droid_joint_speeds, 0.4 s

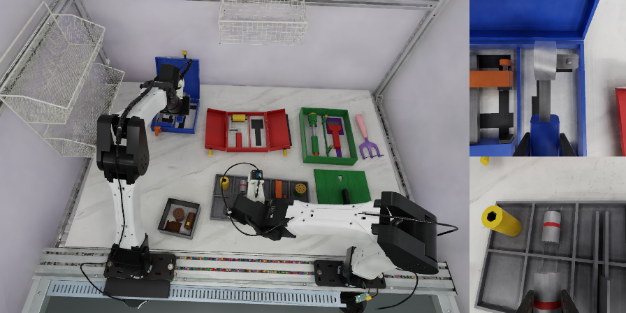R joints 72 93 51 -23 30 64, 188 1 70, 58 19 -79, 7 -98 -19, 22. L joints -5 127 103 -38 0 -3, 541 252 77, 47 -5 -88, -5 -100 3, 22. Camera -110 45 853, 51 0 -86, 3 -100 2

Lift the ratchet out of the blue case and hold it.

[-0.35, -0.34, -0.24, 0.26, -0.62, -0.42, 1.00, -0.13, -0.54, -0.81, 0.53, 0.19, 0.13, 1.00]
